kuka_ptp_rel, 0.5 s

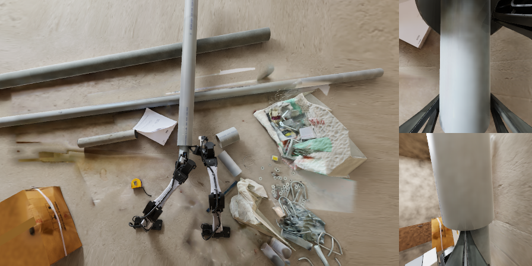R joints 11 141 118 -19 -51 47, 571 -1 130, 31 86 -41, -1 -43 -90, 0. L joints -32 124 102 -45 -21 -29, 465 36 90, 51 13 -85, 7 -99 -11, 77. Camera 378 -85 1459, 23 2 -97, 10 -100 0

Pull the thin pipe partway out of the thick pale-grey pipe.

R: PTP_REL {A1 -0.05, A2 0.28, A3 0.55, A4 -0.71, A5 -0.67, A6 -0.31}
L: PTP_REL {A1 -11.89, A2 -15.69, A3 -23.43, A4 2.85, A5 -4.33, A6 -13.62}
L: GRIP(36.0)
